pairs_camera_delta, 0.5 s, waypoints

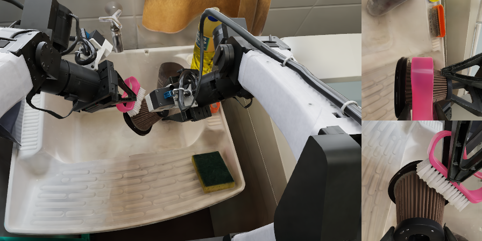R -36 -30 544, -79 25 57, -28 -96 3, 46. L -110 -45 515, 57 16 81, 81 -28 -52, 22. Camera 870, 10 -47 -88

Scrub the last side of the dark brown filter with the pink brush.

R: position x=+0 y=+0 z=+1 rotation rx=+0.0 ry=+0.3 rz=-0.1 grip=-45 | L: position x=+11 y=+1 z=-1 grip=-22
